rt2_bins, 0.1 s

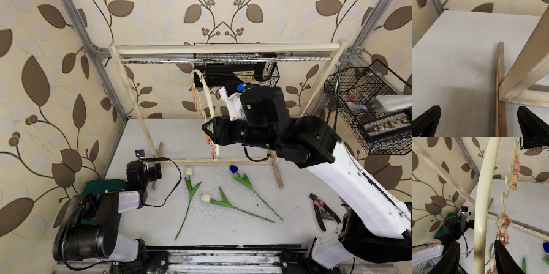R 283 49 434, 59 65 -48, 49 -76 -42, 41. L 371 344 65, 84 13 -53, 15 -99 -2, 93. Camera -58 63 802, 64 1 -77, 1 -100 0

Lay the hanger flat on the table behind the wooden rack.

0 128 128 128 128 128 128 149 128 128 128 128 128 128 0
